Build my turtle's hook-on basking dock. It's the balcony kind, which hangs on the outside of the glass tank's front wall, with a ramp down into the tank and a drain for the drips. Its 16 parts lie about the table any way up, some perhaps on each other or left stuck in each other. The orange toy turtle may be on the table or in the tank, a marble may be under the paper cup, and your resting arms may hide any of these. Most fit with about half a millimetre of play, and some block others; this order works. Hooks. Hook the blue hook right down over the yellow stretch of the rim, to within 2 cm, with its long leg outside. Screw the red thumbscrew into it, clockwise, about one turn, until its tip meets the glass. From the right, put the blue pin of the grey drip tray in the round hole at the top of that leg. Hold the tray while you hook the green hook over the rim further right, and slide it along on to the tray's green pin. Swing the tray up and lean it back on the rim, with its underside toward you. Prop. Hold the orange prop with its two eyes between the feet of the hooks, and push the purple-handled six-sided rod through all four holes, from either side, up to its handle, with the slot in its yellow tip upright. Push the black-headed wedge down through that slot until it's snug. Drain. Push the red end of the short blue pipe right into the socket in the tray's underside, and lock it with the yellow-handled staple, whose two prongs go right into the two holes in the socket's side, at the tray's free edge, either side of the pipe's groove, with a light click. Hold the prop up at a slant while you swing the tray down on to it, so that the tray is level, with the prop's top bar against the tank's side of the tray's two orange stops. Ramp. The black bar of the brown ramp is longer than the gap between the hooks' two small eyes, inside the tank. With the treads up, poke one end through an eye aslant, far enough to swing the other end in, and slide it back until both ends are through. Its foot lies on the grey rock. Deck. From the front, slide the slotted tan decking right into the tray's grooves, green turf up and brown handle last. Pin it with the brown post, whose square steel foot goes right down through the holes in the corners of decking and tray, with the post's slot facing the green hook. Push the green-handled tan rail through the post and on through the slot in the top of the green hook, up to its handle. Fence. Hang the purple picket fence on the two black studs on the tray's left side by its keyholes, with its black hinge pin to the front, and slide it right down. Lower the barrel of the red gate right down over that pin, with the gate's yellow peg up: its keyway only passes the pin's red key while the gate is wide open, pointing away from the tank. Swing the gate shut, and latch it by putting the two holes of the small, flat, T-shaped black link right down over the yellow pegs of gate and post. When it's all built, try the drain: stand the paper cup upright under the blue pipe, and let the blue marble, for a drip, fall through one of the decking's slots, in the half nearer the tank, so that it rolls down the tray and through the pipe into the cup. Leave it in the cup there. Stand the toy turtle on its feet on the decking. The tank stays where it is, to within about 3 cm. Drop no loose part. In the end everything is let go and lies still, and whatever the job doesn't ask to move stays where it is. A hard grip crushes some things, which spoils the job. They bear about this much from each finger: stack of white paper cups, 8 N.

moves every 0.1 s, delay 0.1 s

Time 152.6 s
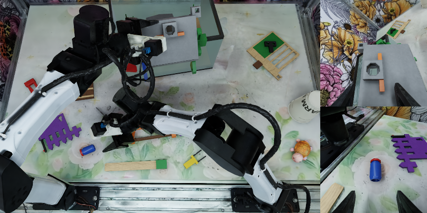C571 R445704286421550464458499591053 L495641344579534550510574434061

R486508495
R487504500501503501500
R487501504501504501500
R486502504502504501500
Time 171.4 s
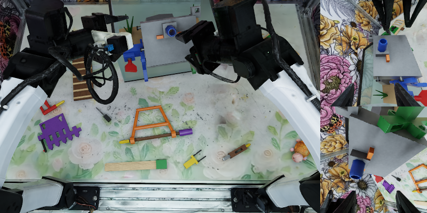C571 R510642333444567549547574452062 L477631340579534551511574434061

R501529477507476484500
R501530475507476484500
R500529475507475484500
R500529475507475485500
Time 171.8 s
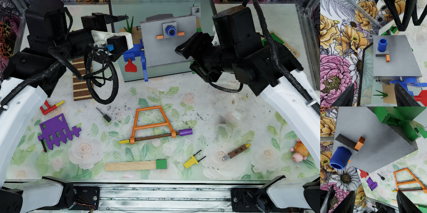C571 R511647328444571543566569471062 L477631340579534551511574434061

R501529475507475485500
R502529474507475485500
R501528474506475486500
R501528474506474486500
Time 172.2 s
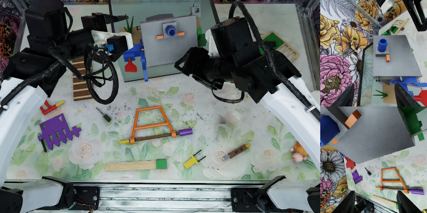C571 R512653322445575537579561493062 L477631340579534551511574434061

R501529474506474487500
R502529474506474487500
R502529473506473488500
R502527474506473488500
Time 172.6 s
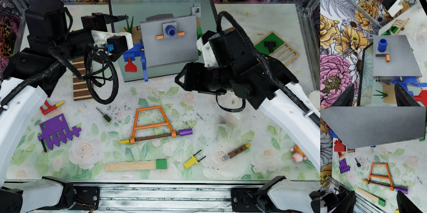C571 R513658316446579530584551517062 L477631340579534551511574434061

R502528473505473489500
R502528473505473489500
R502529472505473489500
R502528472505472490500
